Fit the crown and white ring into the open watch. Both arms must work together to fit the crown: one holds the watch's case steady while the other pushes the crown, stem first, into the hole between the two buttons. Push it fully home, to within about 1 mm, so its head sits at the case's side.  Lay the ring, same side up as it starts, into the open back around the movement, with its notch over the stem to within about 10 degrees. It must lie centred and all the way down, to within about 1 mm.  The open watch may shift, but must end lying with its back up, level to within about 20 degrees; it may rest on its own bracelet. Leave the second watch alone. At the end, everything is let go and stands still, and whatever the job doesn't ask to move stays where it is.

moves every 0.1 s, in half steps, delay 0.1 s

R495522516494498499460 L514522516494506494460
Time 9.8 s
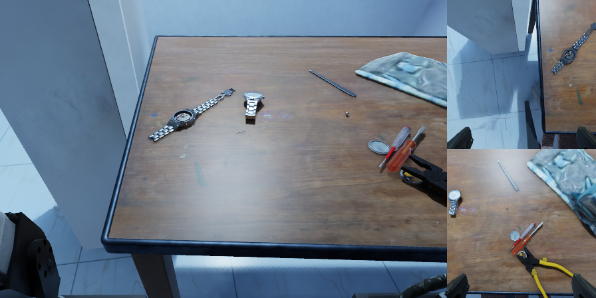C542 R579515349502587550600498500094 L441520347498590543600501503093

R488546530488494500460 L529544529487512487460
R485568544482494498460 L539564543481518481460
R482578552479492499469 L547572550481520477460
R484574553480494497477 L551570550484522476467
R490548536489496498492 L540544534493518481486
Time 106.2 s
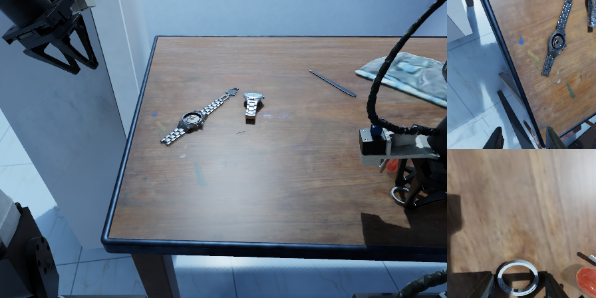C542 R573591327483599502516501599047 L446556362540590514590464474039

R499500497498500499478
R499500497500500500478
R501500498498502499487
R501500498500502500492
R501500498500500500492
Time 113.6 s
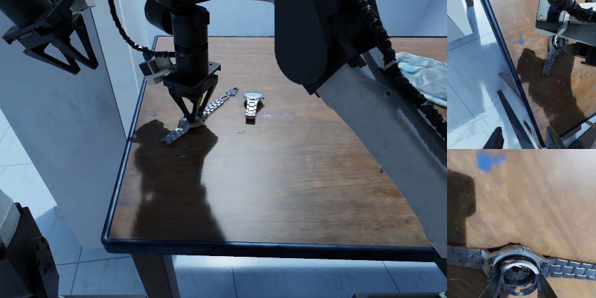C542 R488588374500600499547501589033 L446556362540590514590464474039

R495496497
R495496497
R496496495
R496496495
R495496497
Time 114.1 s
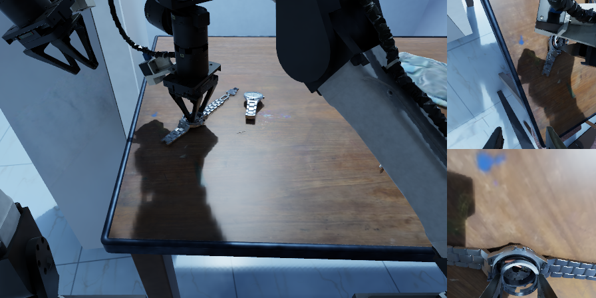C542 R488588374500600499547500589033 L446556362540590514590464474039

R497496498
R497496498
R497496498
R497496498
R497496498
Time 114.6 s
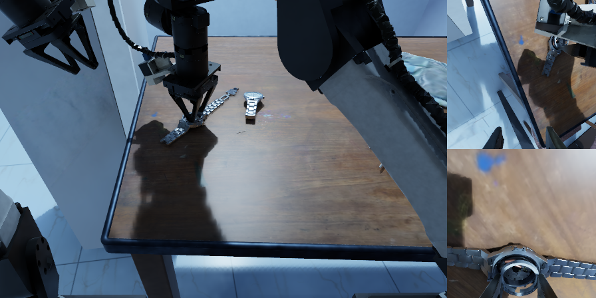C542 R488588374500600500546500589033 L446556362540590514590464474039

R497496498
R499496497
R499496497
R499496497
R501496498
R501496498
R501496498
R501496498
R501496498
R501496498
R501496498
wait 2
R503498499
R503498502
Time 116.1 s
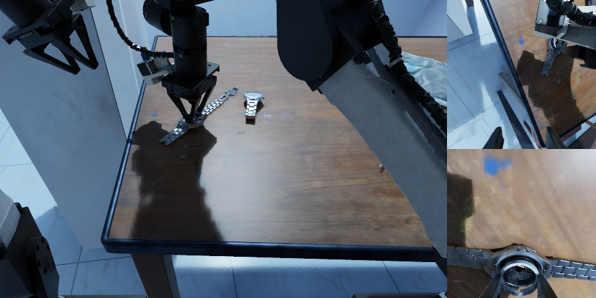C542 R487588374499600500546501589033 L446556362540590514590464474039

R503496502
R502498501
R501500503
hold
R501502503
hold
hold
hold
hold
R500500504
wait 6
R499502502
R499504502
R499504502
R500504500
R498504499
R501504498
R501504498
R501504498
R501504498
R501504498
R501504498
R501504498
R501504498
hold
hold
hold
hold
R498502499
R497502501
hold
R496502502
R495502501
R495502501
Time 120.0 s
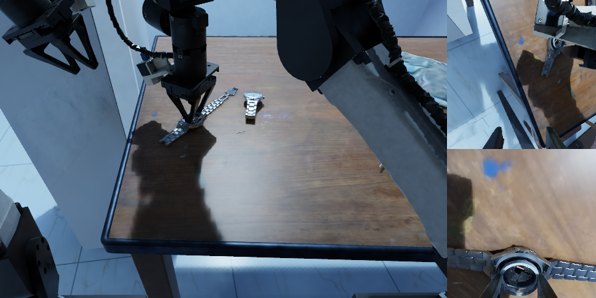C542 R487588374499600500546500589033 L446556362540590514590464474039

R495506501
R497510501
R500512500
R502518497
R504520498
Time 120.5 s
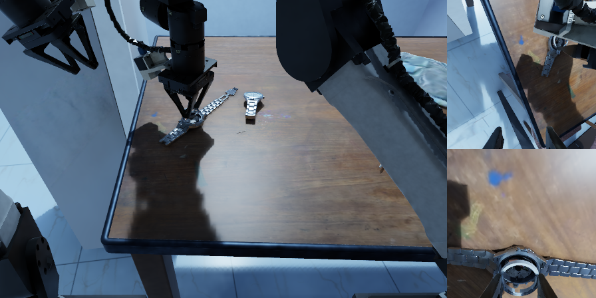C542 R486586375498600502546499589033 L446556362540590514590464474039

R503518499
R501510498
R501506498
R501506498
R501506498
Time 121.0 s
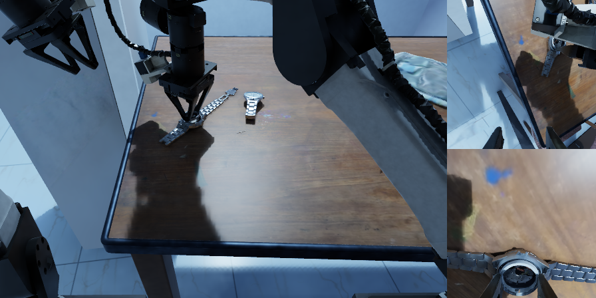C542 R486588374499600500546500589033 L446556362540590514590464474039

R501506498
R501506498
R500506500
R501504498
R501504498
R500504500
R500504500
R501504498
R501504498
R501504498
R500504500
R501504498
R501504498
R500504500
R500504500
R500504500
R503504499
R503504499
R503504499
R504502498
R504502498
R504502498
R504502498
R504502498
R504502498
R504502498
R504502498
R504502498
R504502498
R504502498
R504500498
R504498498
R504498498
R504496498
R505496496
R507496497
R507496497
R507496497
R507496497
R507496497
R505496496
R505496496
R507496497
R507496497
R507492497
R505488496
R507488497
R507488497
R507490497
R507490497
R507492497
R507494497
R507494497
R507494497
R507494497
R507494497
R505494496
R507494497
R507494497
R505494496
R505488496
R507484497
R507478497
R505472496
R505470496
R507470497
R504472498
R503470499
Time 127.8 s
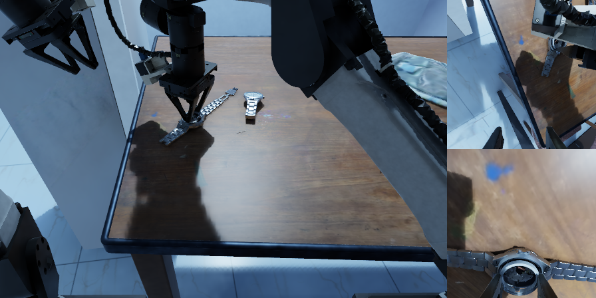C542 R486588374500600499546501589033 L446556362540590514590464474039

R500470504
R500472504
R497472505
R496474507
R496474507
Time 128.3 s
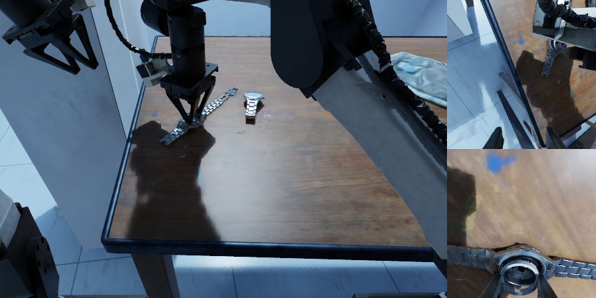C542 R487588373501600498546501589033 L446556362540590514590464474039

R496474507
R496474507
R496474507
R496474507
R496476507
R497478505
R500482504
R501486503
R501492503
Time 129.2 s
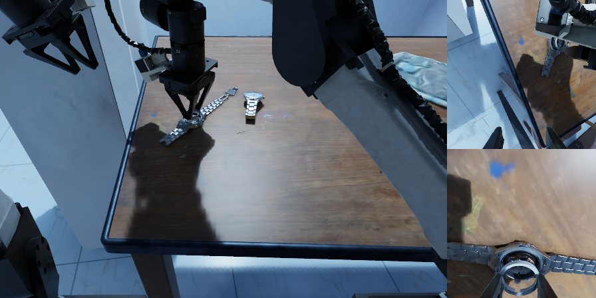C542 R486586374500600499546501589033 L446556362540590514590464474039

hold
R500504500
R501506498
R501506498
R503508499
R501506498
R501506498
R501506498
R501506498
R501506498
R501506498
R502506501
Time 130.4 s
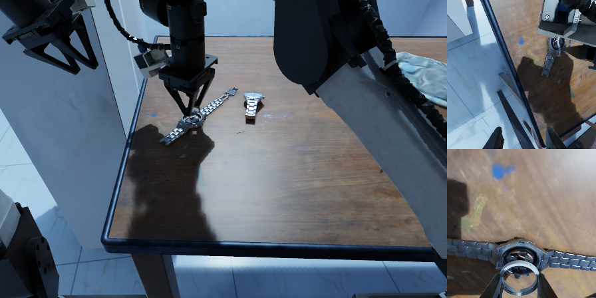C542 R486584374499600500546500589033 L446556362540590514590464474039

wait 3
R500506500499500497490
R502508501498500496490
R502510501497500493490
R504518500495500492490
R508530495494500491490
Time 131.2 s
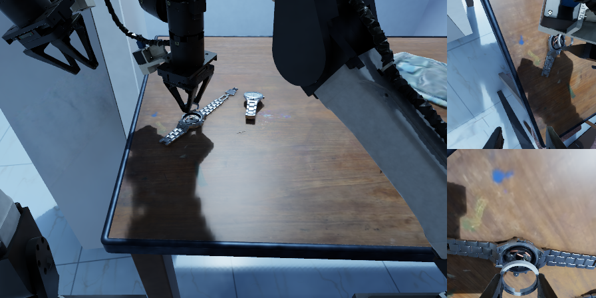C542 R486583375498600502546499589033 L446556362540590514590464474039

R513536489492500490490
R510534492494500491490
R509534494494500491490
R505528496494500494490
R505528496494500494490
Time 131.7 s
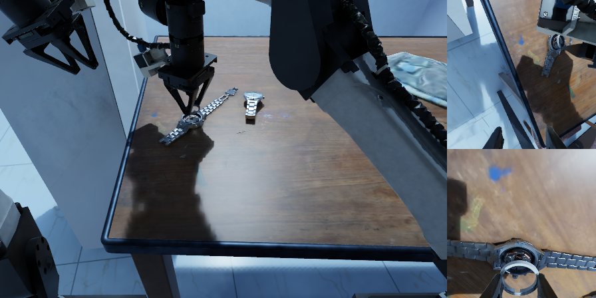C542 R486584375500600500546499589033 L446556362540590514590464474039

R505524496496500495490
R505520496496500495490
R505520496496500495490
R505520496
R505516496
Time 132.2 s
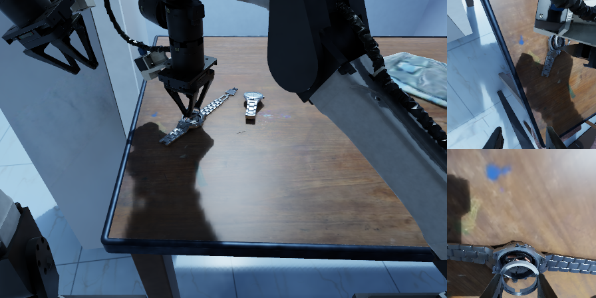C542 R486586374502600499546500589033 L446556362540590514590464474039

R502506497
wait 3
R500500500
R500502500
hold
R498502499
hold
R498504499499500502490
R498504499
hold
